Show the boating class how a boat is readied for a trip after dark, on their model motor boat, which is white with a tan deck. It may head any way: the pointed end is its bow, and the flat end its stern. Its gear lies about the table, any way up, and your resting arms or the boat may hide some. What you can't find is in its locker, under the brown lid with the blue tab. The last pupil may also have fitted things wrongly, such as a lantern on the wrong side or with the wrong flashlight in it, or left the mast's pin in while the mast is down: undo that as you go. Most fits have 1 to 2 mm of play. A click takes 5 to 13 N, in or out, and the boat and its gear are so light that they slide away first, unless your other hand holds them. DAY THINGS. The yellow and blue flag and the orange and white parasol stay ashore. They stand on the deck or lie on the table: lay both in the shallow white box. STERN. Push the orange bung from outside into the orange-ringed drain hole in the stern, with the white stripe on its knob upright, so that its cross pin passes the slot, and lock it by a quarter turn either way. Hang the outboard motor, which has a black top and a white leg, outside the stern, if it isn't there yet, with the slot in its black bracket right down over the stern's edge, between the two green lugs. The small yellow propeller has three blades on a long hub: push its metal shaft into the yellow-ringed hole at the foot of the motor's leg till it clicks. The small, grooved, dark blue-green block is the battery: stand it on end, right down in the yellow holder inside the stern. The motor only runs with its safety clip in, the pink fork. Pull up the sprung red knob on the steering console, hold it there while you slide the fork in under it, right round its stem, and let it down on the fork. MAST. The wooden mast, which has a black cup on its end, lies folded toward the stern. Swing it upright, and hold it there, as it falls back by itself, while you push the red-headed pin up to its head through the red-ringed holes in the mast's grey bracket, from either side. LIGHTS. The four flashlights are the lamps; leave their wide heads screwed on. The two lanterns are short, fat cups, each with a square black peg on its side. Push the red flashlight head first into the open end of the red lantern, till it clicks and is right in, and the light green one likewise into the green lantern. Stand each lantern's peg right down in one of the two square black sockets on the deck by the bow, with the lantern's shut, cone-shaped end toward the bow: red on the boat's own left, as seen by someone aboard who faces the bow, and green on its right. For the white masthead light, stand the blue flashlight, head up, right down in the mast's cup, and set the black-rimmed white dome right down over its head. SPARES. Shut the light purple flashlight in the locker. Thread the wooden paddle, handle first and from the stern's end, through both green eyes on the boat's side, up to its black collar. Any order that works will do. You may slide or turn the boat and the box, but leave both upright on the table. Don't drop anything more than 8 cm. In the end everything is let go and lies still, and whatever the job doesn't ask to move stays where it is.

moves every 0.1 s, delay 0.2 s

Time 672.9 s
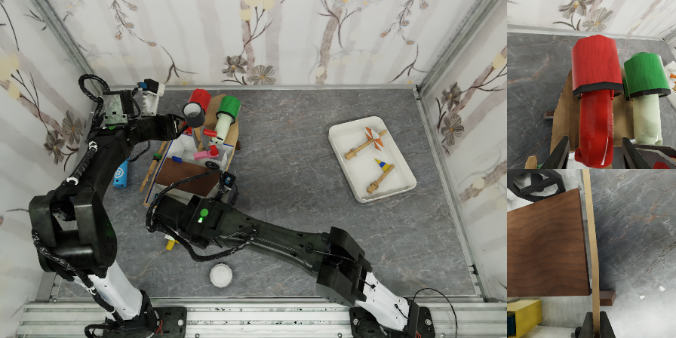C563 R472688320491586550587531461007 L458677371559554560580452464049

L504505503
L508508506500499500500
L508508506
L508511507
L505513508
L504515509
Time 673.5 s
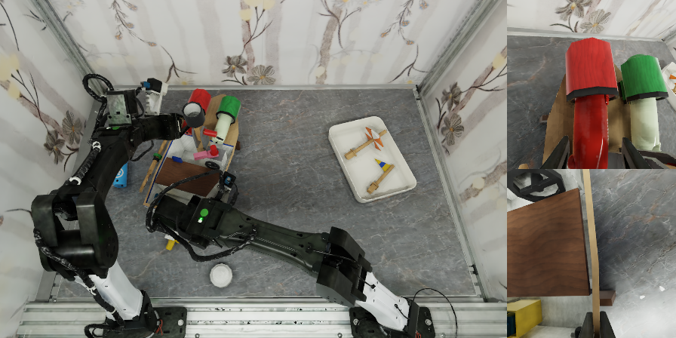C563 R472688320491586550587531461007 L461677371559553560580453463049

L505517509
L505519509
L507520509
L507518509
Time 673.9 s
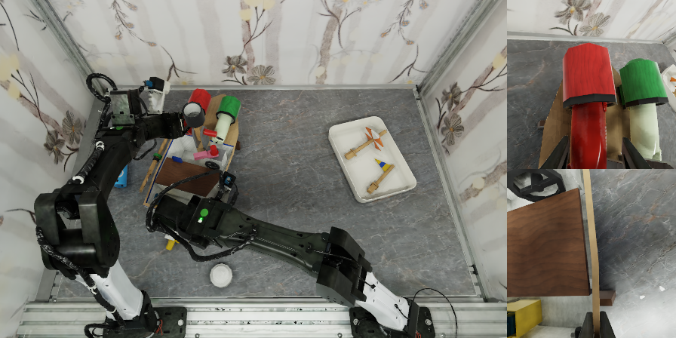C563 R472688320491586550587531461007 L462677373559553562580453463049

L505515508
L502511507
L500509507
L500508507
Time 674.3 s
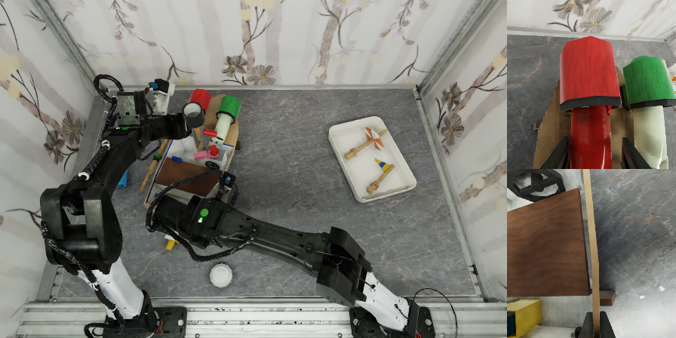C563 R472688320491586550587531461007 L464680374559554561580453464049

L500509507
L500508505
L500504503
hold
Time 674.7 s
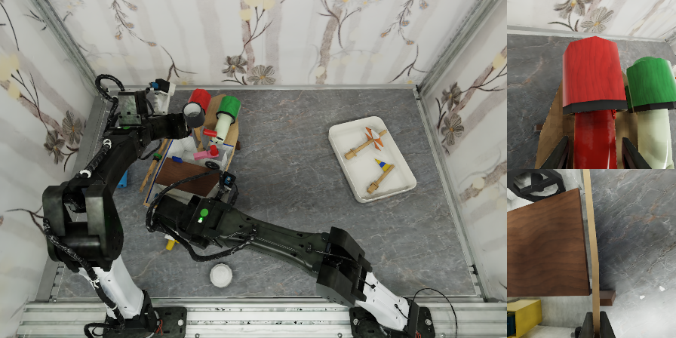C563 R472688320491586550587531461007 L464681375559554560580452465049

L500498501
hold
hold
L500501500500500500460
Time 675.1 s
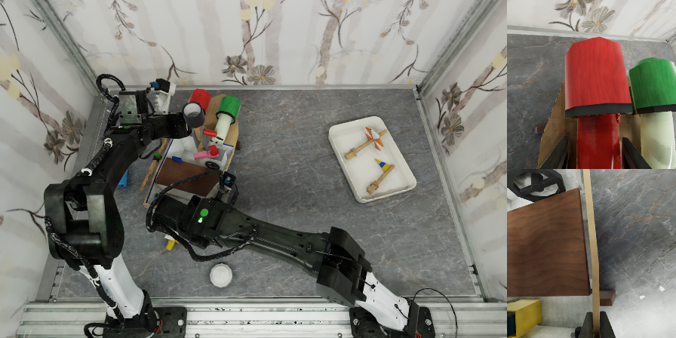C563 R472688320491586550587531461007 L464681375559554560580452465049

L500501500500500500460
L499502500500500500462
L500501499500500500462
L500501500500500500462
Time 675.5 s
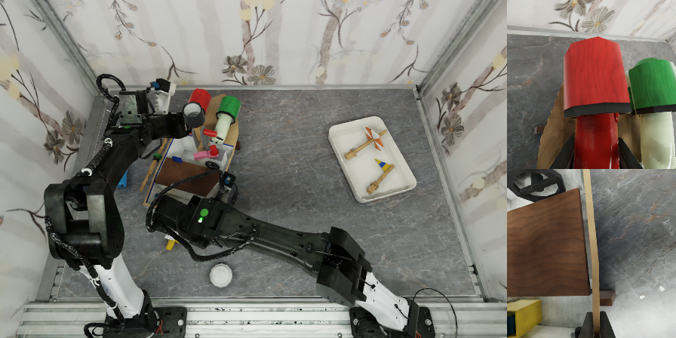C563 R472688320491586550587531461007 L464681375559554560580452464039

L499501500
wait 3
L500499500494499502490
L500496500489497503490
L501494500485496504490
L501493499483496505490
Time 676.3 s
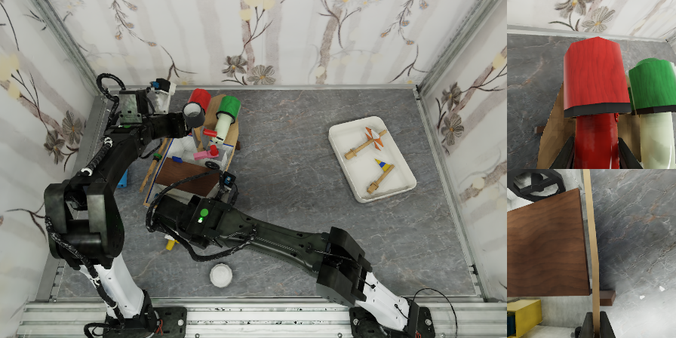C563 R472688320491586550587531461007 L464681376558555559581452466039

L501496499487497504490
L500498500492498503490
L500500500496499501490
L500501501497499501490
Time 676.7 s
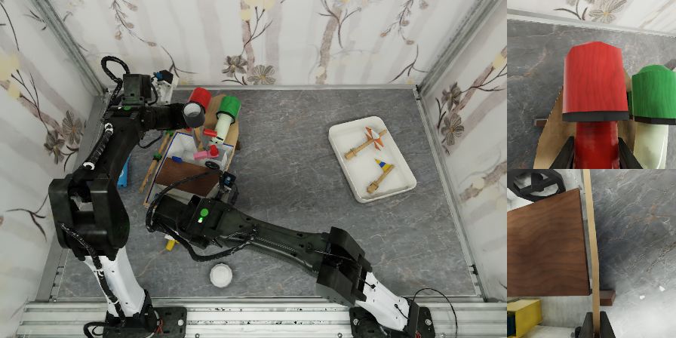C563 R472688320491586550587531461007 L465679377555565553583451474039

L501501502
L501501503
L501501503
L501501503
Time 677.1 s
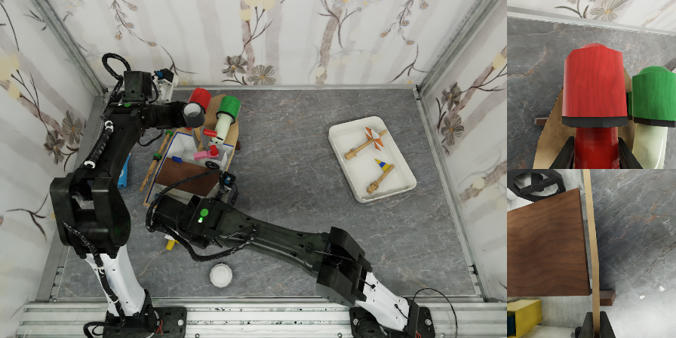C563 R472688320491586550587531461007 L465678377554566552583451475039

L501502503
L501502503
L501502503
L501502503
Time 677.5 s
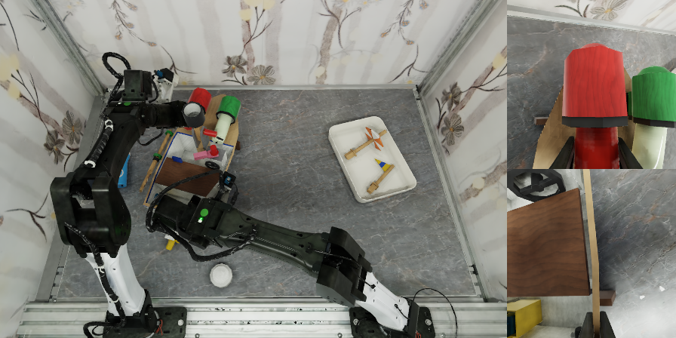C563 R472688320491586550587531461007 L465678377554566551583451476039

L501502503
L500502502
L500501502
L501501502
L501501502
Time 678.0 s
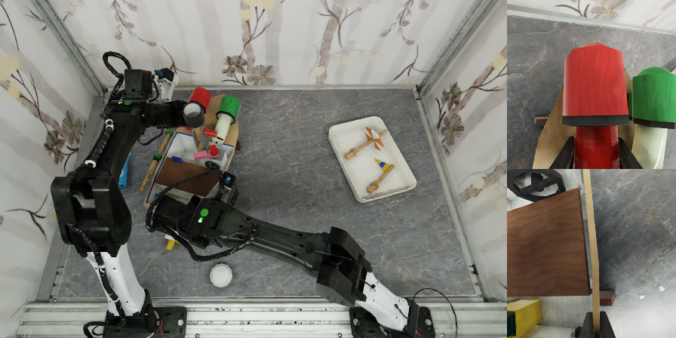C563 R472688320491586550587531461007 L465678377554567551584451476039

L501501502
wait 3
L499503501503499499490
L497504501506499499490
L497506500509499498490
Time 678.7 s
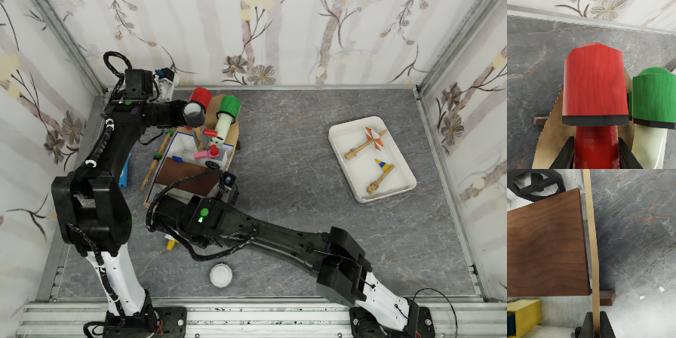C563 R472688321492586550587531461007 L465678377554567551584451476039

L495505498510498498490
L494503498507498499490
L494501499503498500490
L494501499
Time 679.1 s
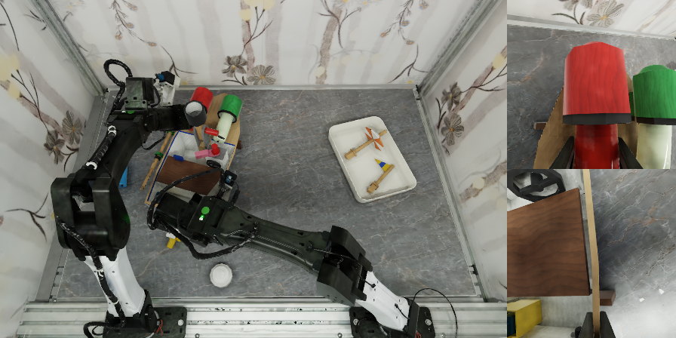C563 R473688321492586550587531460007 L466680378556561556582451471039

L494501498
L494500498
L494501498
L494501498
L494501498
L494500498
L494500498
L494501498
L494500498
L494501498
L497501499500499500490
L499501500
hold
R499500499500499500523 L499501500500500500514
R499499499500499500523 L499501500500500500510
R499499500501500501517 L499501500500500500509
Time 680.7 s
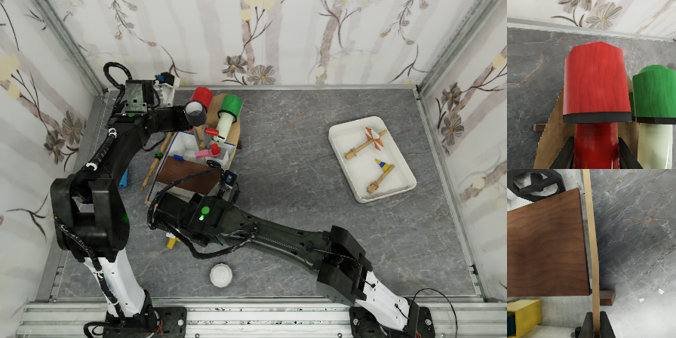C563 R473688321492587549587531460009 L466680378556560557582451471039

R498496507502501503500 L498497496
R497496507502501503500 L497495494
R497496506502501503500 L497495494
R498496506502501503500 L499495493
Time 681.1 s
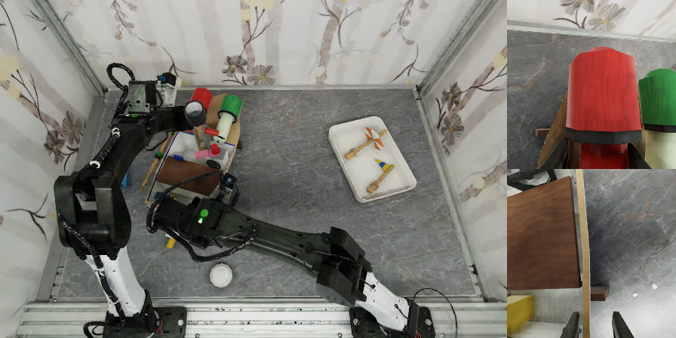C563 R473689319493588548588528461028 L466682380555560558583452471049

R498496505502500503500 L501495493
R499495505 L501495493
R499495503 L501495493
R499495503 L501495495
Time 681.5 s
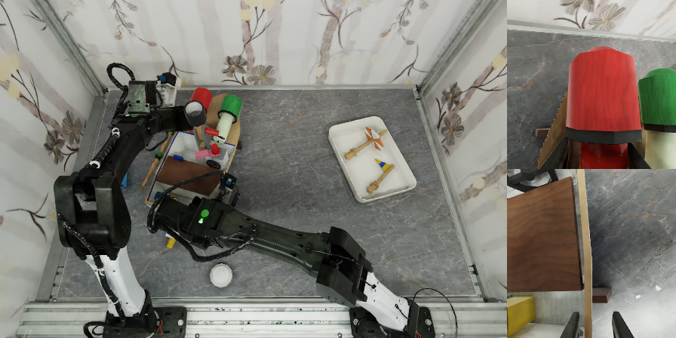C563 R473690320492587549587530461028 L466682380555560558583452471049

R499495503 L500495497
R500495503 L500495500
R500495502 L500496501
R500495501 L500496502
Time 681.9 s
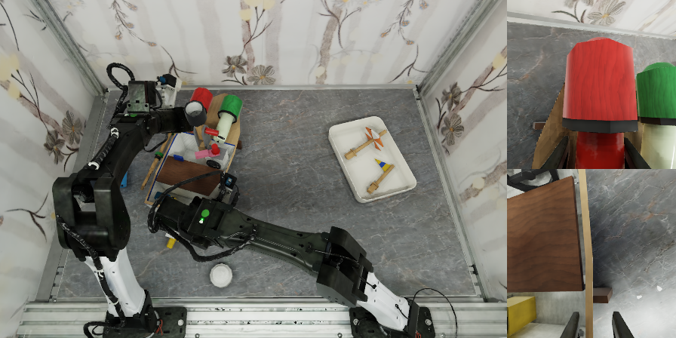C563 R473690320492587549587530461028 L467682378555562556583451472049

R500495501 L499497502
R500496501 L499498502
R501496502 L499499502
R500497502 L499499502
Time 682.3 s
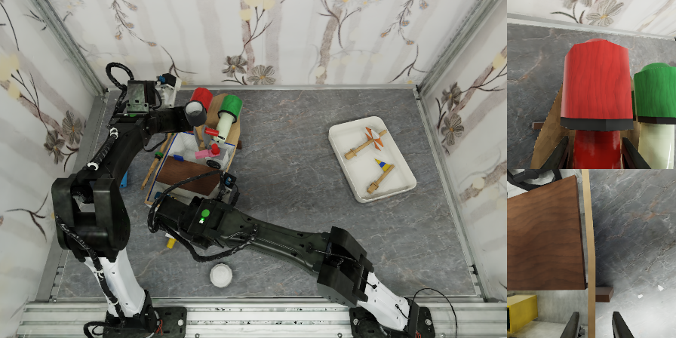C563 R472689320491587548587530462028 L467681377556561556582451472049

R500497502
R500498501
hold
hold
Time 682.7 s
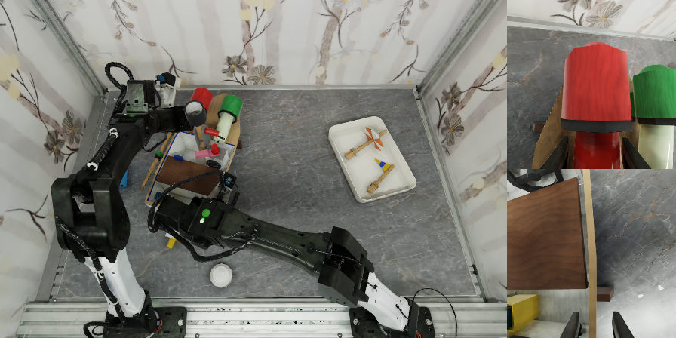C563 R472689320491587549587531462028 L467681378556560557582451471049

R500499501
R500499501
hold
R500499502
R500499501
R501487493 L492493492
R503475484 L484484484499500500500
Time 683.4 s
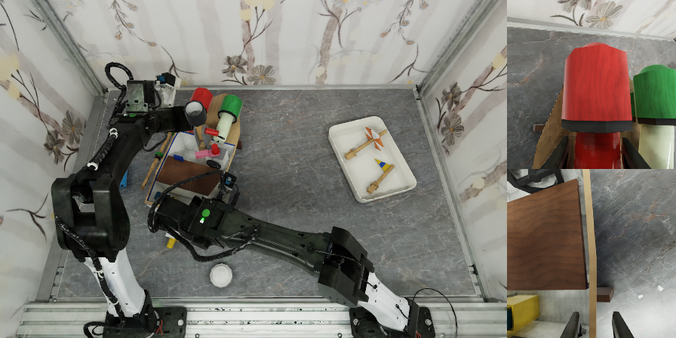C563 R472689320491587549587531462028 L467681378556560557582451471049

R507463482 L473479479496498503511
R510456480500500501500 L467477477493498506511
R510468486 L478487481492499505506
R516472497499500502518 L478495483489498507500
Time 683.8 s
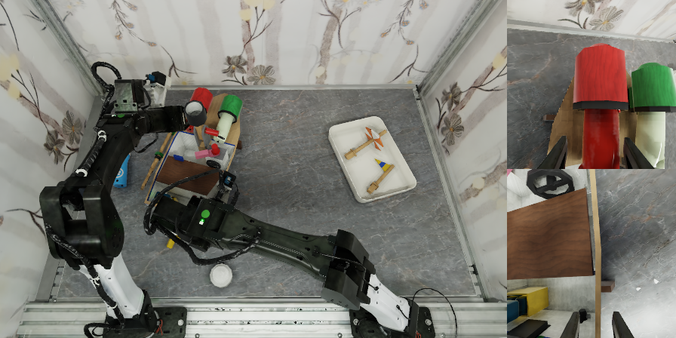C563 R472681317489586550587532463028 L460676375554561558584452472056

R519475507500499503518 L476501482486497509500
R519474511500497504510 L471502482485496510500
R518473519500495506500 L465505483484495512500
R514475525500493508500 L464514480482495512500
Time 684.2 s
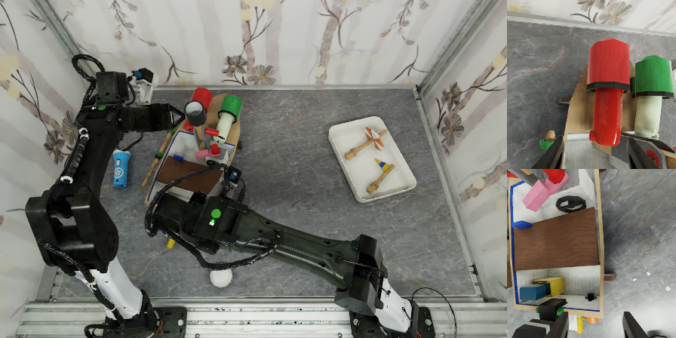C563 R476669316485584552586537464046 L453670371549567555586456477059

R512479527500492509500 L465521479480495512500
R508485530500490510500 L464528479478494512500
R504488533501489512500 L464532479477494513500
R501491535501488512500 L464531479478494513500
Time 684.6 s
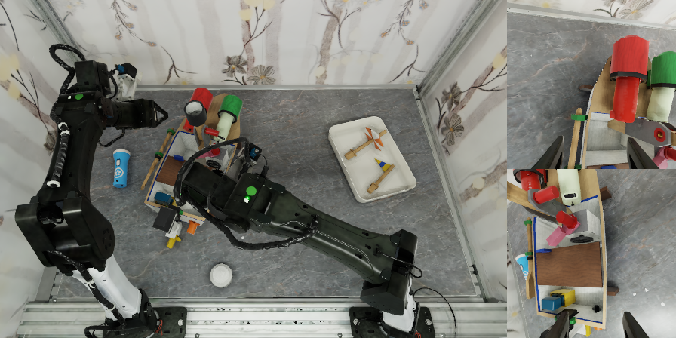C563 R484658325478582553583545467046 L442667367539576552592463484059

R497497538502487513500 L463532478479495513500
R493502540503486514500 L463532477479495513500
R492506540503486514500 L462533478479494513500
R489509540503486515500 L463535478479494512500
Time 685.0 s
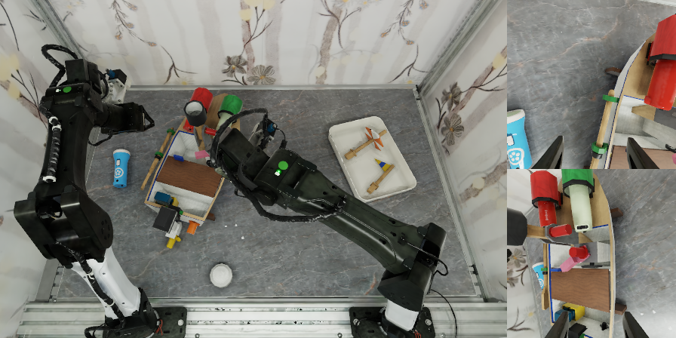C563 R489654338467578553580553472046 L432671363528586543596472494059

R486510540504487515500 L463537478479494512500
R484514540504487514500 L463538478479495512500
R483514527503489511500 L473530483483496510500
R481525527502489509500 L473531483484496510500
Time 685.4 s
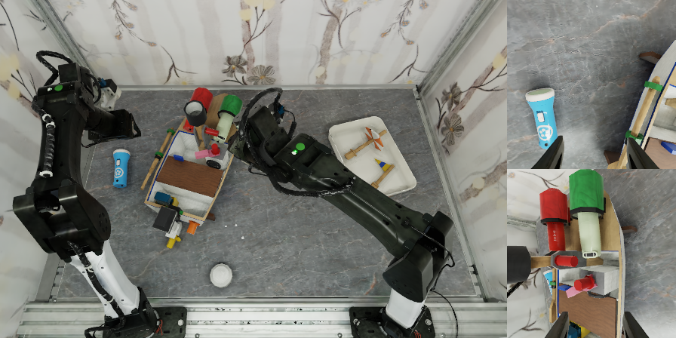C563 R492655351455572553575563478046 L421677358516593532598482503059

R482534527501489508500 L473532483484496510500
R483538531500490508500 L471535482484496510500
R487536529500491506500 L474536482484496508500
R486532523500492506500 L480535484485497506500
